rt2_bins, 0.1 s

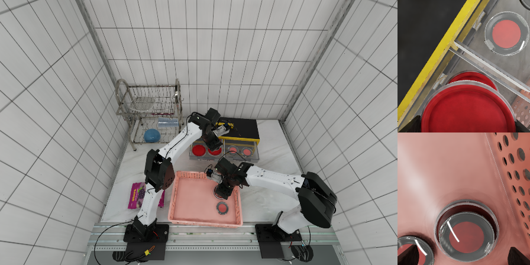R 193 -55 64, 12 23 -97, 88 -47 -1, 77. L 388 -19 185, 22 -35 -91, -88 -47 -3, 81. Camera -124 68 886, 64 0 -77, 0 -100 0

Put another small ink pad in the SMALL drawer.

0 128 128 128 128 128 128 42 128 129 128 129 128 129 58
